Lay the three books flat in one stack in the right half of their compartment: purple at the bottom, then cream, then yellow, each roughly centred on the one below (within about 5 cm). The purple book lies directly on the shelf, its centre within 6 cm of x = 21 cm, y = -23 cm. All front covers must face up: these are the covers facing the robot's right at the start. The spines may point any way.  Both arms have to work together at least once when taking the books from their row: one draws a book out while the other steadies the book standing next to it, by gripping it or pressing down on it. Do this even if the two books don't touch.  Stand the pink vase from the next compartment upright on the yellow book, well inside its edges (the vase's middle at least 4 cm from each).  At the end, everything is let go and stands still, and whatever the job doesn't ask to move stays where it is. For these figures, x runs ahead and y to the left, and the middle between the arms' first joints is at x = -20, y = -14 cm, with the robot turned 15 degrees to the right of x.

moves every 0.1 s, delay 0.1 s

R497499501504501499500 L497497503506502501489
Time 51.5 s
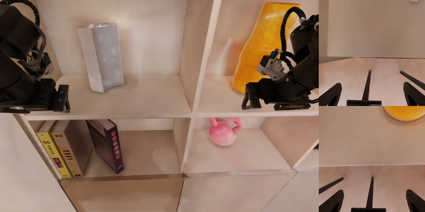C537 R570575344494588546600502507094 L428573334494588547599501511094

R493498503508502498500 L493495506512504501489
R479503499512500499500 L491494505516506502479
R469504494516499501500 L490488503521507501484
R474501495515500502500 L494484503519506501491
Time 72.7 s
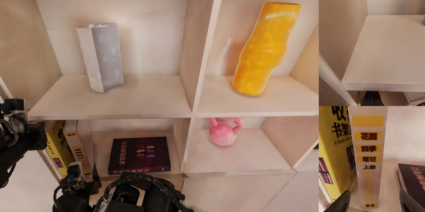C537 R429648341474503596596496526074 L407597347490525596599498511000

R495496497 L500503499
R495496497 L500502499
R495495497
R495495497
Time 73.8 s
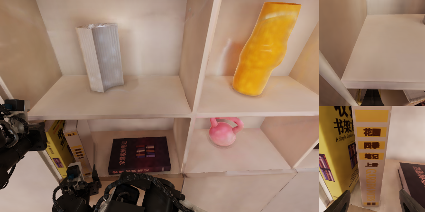C537 R428649341472505596596495528074 L407597347490525596599498511000

R498493498
R498493498
R494500506500497498500 L499506504
R490507513500494495500 L498510508500498500500
R487507524500494495495 L499514508500499499500
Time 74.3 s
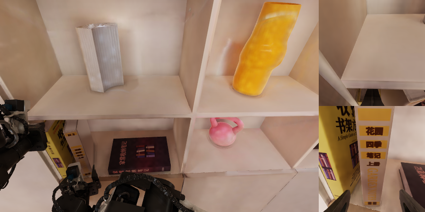C537 R427650340469506595595494531074 L407599347490526596599498511000

R485507533500496496495 L500512507501500500500
R489508541501499497492 L500520501497500499500
R493517542500500495495 L501533497491500498500
R498526532500500493500 L501539494486500496500
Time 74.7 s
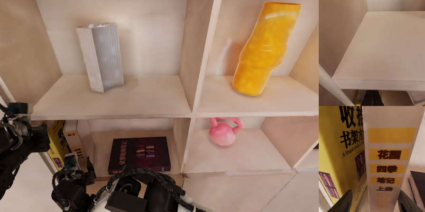C537 R422645349466504594594498534066 L407600348490524597599498511000

R499529523499500493500 L502543490483500496500
R501517511500501496476 L502542489483500496500
R503505503501502500476 L502545489482500496500
R504503502502502501460 L502547489481500495500
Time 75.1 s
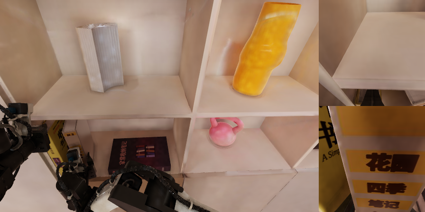C537 R421648354466506594594496534049 L407600348490523597599498511000

R503503502502502500460 L502548489481500495500
R504503503502502500460 L503550489480500495500
R504503504502502500460 L503551488479500495500
R505488502503503505490 L503552488479500495500
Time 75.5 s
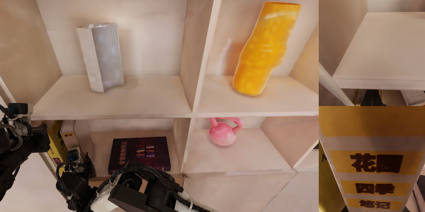C537 R421648354467506594594496534043 L407600348490523597599498511000

R506473499504504510490 L502552487479500495500
R507459497505504514490 L502553487479500495500
R507458498505504513490 L503552487479500495500
R513450490505505514490 L503553486479500495500
R518443481504505516490 L503554486478500495500
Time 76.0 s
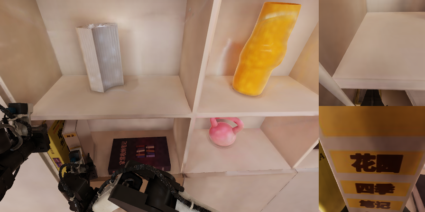C537 R423648354467505594594497533043 L407600348490523597599498511000

R517441481505505517490 L503555486478500495500
R517442476504505518490 L503555486478500495500
R519449472504506517490 L503553486479500495500
R526459468502506515490 L503552487479500495500
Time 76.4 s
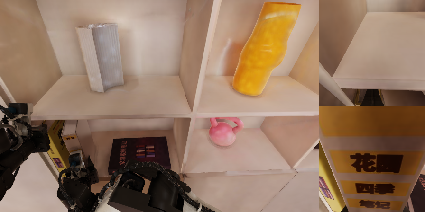C537 R429641345467504594594498533043 L407600348490523597599498511000

R526465464502506514490 L503552487479500495500
R526467464502506514490 L502552488479500495500
R526467465501507514490 L502550488480500495500
R520468476501507514490 L502550488480500495500
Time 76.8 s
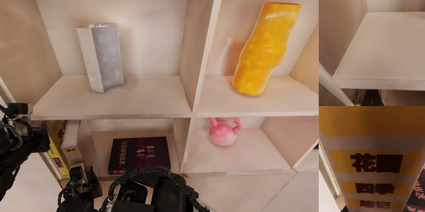C537 R435641333467504594594497533043 L407600348490523597599498511000

R519469475501507513490 L503548488481500495500
R519472473501507512490 L503548488481500495500
R522477466501507510490 L503548489481500495500
R517478472500506510490 L502548489481500495500
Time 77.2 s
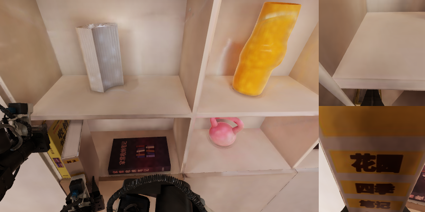C537 R440639323468504595595497532043 L407600348490523597599498511000

R517479472501505505490 L502547489481500495500
R520480472502506500490 L502545490482500495500
R522483470503506495490 L503545490482500496500
R526482473505504489490 L502530494487500497500
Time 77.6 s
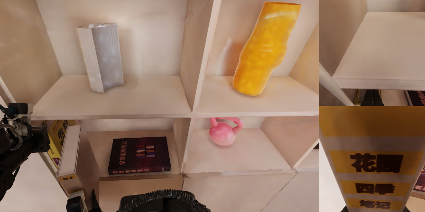C537 R443638311467504594594495533043 L407600348490523597599498511000

R530481476506502484490 L500515498493500498500
R526481488506504487490 L500514499494500498500
R528479497506503485490 L500504499496500499500
R531479502507501483490 L501491500499501499500
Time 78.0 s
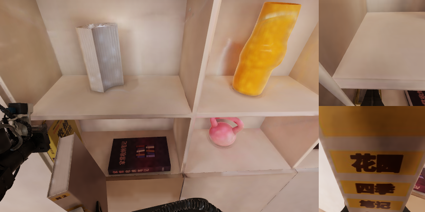C537 R450637303465505593591479536043 L407600348490523597599498511000

R539475510507500481490 L502489496498502499500
R537471514507500484490 L503487494497503499500
R523474512505501491490 L503486496499503499500
R521477513506501490490 L504493487498503500500
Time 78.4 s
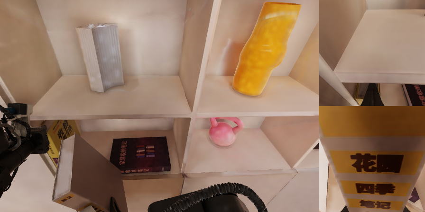C537 R464632304463507593582456536043 L408600346491527596599498510000

R525480517507502487490 L504502478497503500500
R532481523508504482490 L504502474499503502500
R532479526509505482490 L504505475499504503500
R527482529508505482490 L502514488498505506500
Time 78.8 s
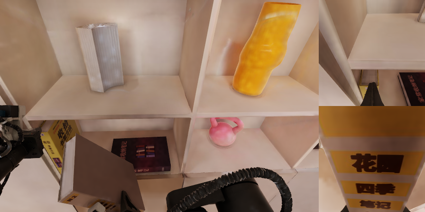C537 R472631308464509593573440534043 L408597340491524597599498510000

R525487530508505481490 L499517500498506510500
R521492534508506480490 L499520505498507511500
R519495537508506479490 L499518507499507513500
R511498541507506479490 L499513506501507513500
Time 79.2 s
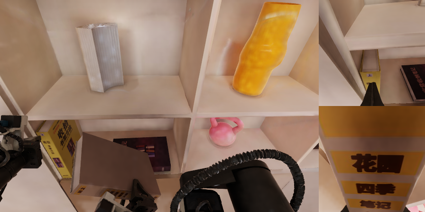C537 R481632319471511595553419526043 L407606338492529595600506506000

R506501544506506479490 L499509506503507514500
R501500531505504486490 L499502506504506511500
R499502532504504486490 L499502506503506510500
R499502535504504485490 L499503506503506510500
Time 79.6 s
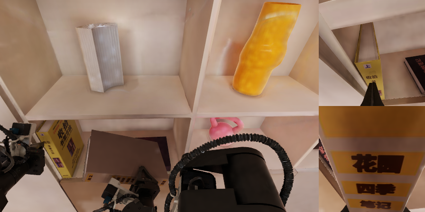C537 R485634329478513597537409521043 L407611338493530595599514503000

R499500533504504488490 L499504505503505509500
R503502539504506486490 L500505504502505507500
R502504540504505484490 L500503504502505506500
R500503537503505486490 L500500504503504505500
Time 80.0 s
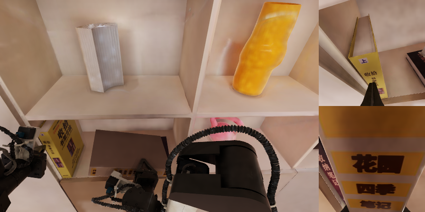C537 R487636339483515597522404519043 L406615338494531595598520499000

R502505540503506485490 L500496503503502503500
R503508541502506483490 L499490503503500502500
R502507534501505486490 L499488503503500501500
R501506531503505493490 L499489503503500501500
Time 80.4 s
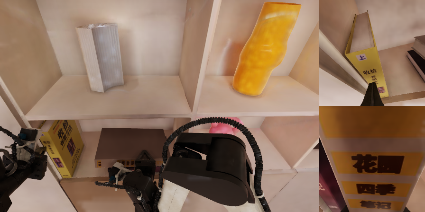C537 R489639350491518598506402518043 L406616338495533594598521498000

R499504527506504501490 L498489503503500501500
R496510522506503505490 L498490503
R498510518506503507490 L498490503
R498500514506503509490 L499490503
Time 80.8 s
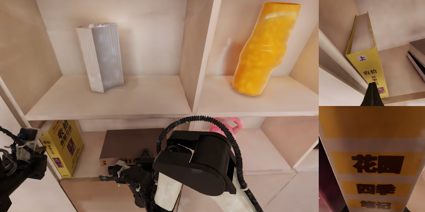C537 R490646356494519598497402519043 L406616338495532595598521498000

R497495510507504510490 L499490503
R497493508508505511490 L499491503
R500497507506505508490 L499490503
R504499505504504504490 L499491503
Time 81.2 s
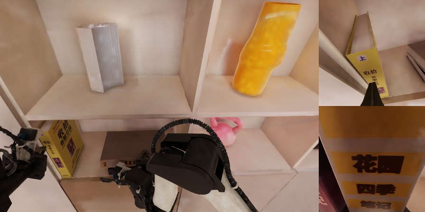C537 R489650357494519598498402519043 L406616338495532595598521498000

R505498504503504502490 L499490503
R506499503502504501490 L499490503
R507501502501504499490 L499490503
R508503502501503497490 L499491503
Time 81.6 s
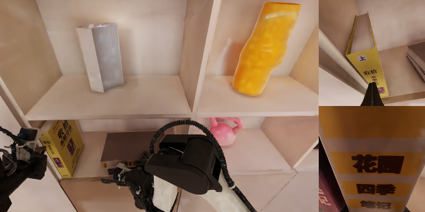C537 R489651356494520598497402520043 L406616338495532595598521498000

R508503502501503497490 L499491503
R507501502502503499490 L499491503
R506500503502503500490 L499491503
R506498503502503501490 L499491503
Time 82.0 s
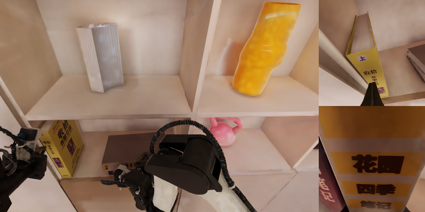C537 R490652356495521598494402521043 L406616338495532595598521498000

R506498503502503501490 L499491503
R506499503502503501490 L499491503
R506499503502503501490 L499492503
R506499503502503501490 L500496502
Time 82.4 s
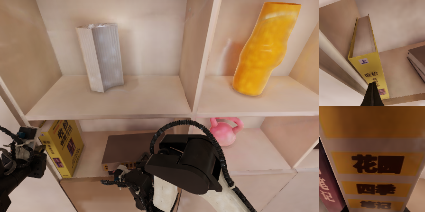C537 R490652356495521598494402521043 L406614339494531595598522499000

R506499503502503501490 L500498501
R506499503502503501490
R505499503502503501490
R505499503502503501490
R505498503502503501490
R505498503502503501490
R505498502502503501490
R505498503502503501490
R505498503502503501490
R507489505503502503490 L498489508504499501500
R508481507504501505490 L495479515509498501500
R513495506500501502514 L495475518510498502500
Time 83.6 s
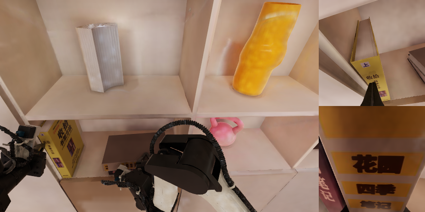C537 R491652356495521598494402521043 L406612340494528596597522499000

R514509505496501499500 L495480517509497501500
R510512503495500498500 L498485511507497501500
R503508503488500499500 L500486510507497500500
R497503503482500499500 L501487510507496500500
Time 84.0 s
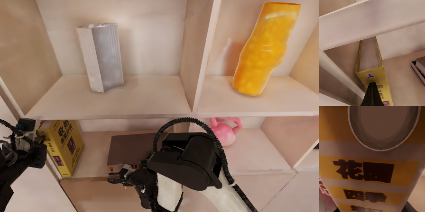C537 R495654357496524597493403523056 L405609344494523597597523501000

R498495504478502500512 L505489510506496499500
R499492504477503501512 L509490509505496499500
R506495490482504500511 L512491509504496499500
R513499475488504497505 L512492509504496499500
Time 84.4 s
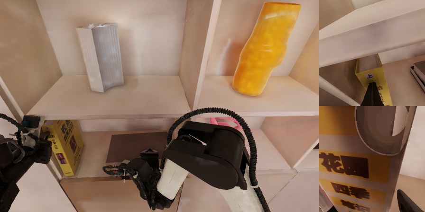C537 R494652358497539592494408539068 L408607347494520598597523501000

R514499465492503496505 L512494509503496499500
R513495460495503496500 L511497508503496499500
R508484463499503498500 L507511497496496499500
R506475469501503501500 L503524486490496499500
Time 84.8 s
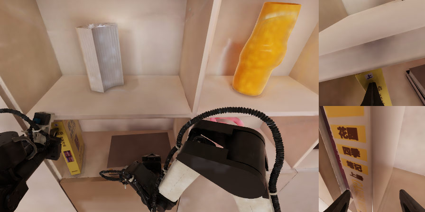C537 R497652349499548588492412547074 L415606350496518598597523500000

R507478477501504500500 L499528482489496499500
R499487485501504503500 L500530475486497499500
R488494490501504506500 L502534470484498499500
R474496494502504513500 L503521468485500499500
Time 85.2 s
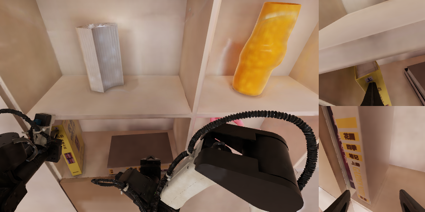C537 R495646342497547588498412547074 L416606346495521598597523500000

R461496497503505520500 L503507469486501499500
R462501498503505521500 L501497471486501498500
R465501498503505521500 L500486473486501496500
R468498499503505521500 L499487473485500495500
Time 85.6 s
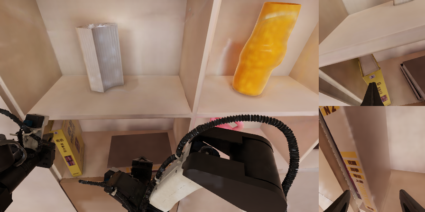C537 R484646341491545589513412546074 L416599339496524597597523499000

R464496499503505523500 L498490476480500493500
R460496499504505524500 L498491479476500490500
R466497498503504521500 L498496483478499490500
R464497497503505522500 L499498486479499491500
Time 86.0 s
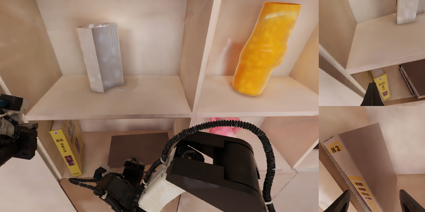C537 R474647341485541590532416544074 L414584334495529595598519499000

R462496498503505525500 L500500485481499492500
R468496498503504520500 L500503487485499493500
R467497497503504522500 L500503490489500495500
R464496497503505524500 L501508492490500496500
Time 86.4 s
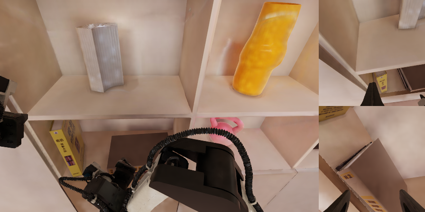C537 R463647341480536591549423541074 L412576332495538592599515499000

R456496497503505528496 L500507495493499498500
R455496496503505530500 L499504496497499500500
R457497495502505530500 L499507496
R458498496502505529500 L499508496
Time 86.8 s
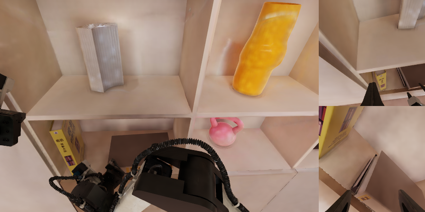C537 R448646341474527593570439537071 L412575332496541591599514499000

R459499495502505529500 L499509496
R460500495501504529500 L499509496
R462501494501504528500 L499509496
R463502494501504528500 L499509496
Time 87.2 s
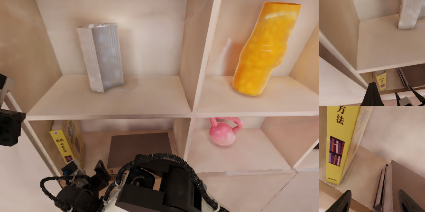C537 R436646340471519594584457534071 L412575332496541591599514499000

R465502494501503527500 L499509496
R470503493501503524500 L499509496497499500500
R477504493500502519500 L499510497497499500500
R481503494500502516500 L499510498497499500500
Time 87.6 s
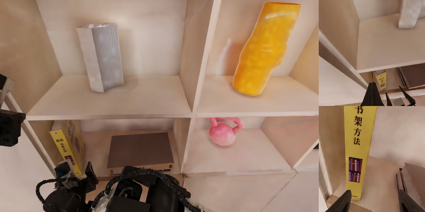C537 R425646340470510595593480532071 L412575331496541591599514499000

R484504494500501513500 L499509498497499500500
R486505494500501511500 L499509498497499500500
R488507494500501509500 L499509498497499500500
R490508493500500507500 L499509499
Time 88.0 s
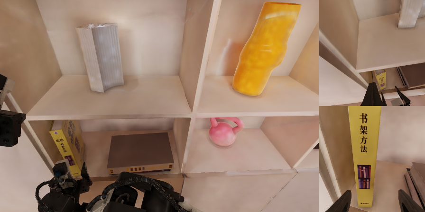C537 R420645340470505595595492530071 L412576331496541591599513499000

R490508494500500506500 L499509499
R491509494500501506500 L499508499
R491508496499499502500 L499508499
R493507496499498497500 L499508499
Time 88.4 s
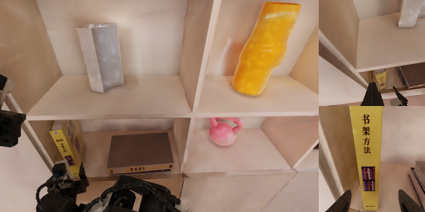C537 R418645340471502596596499529071 L412576331496542591599513499000

R495507496499497496500 L499508499
R495507496499498496500 L499508499
R496507496499498496500 L499507499
R496507496499498496500 L499504499
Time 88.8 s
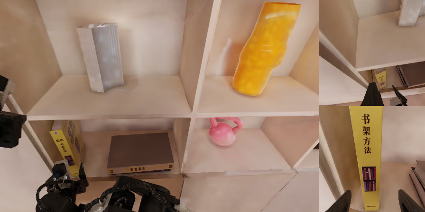C537 R418645340471502596596499529071 L412577331496543590599513498000

R496507496499498496500
R496507496499498496500
R496507496499498496500
R496506496499498496500
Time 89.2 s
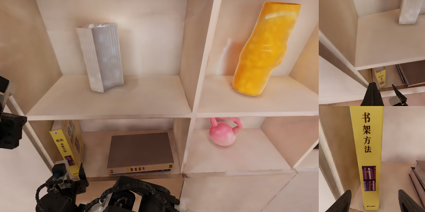C537 R418646340471503596596498529071 L412578331496544590599513499000

R496504496500498498500
R496502496
R496501496
R496501496
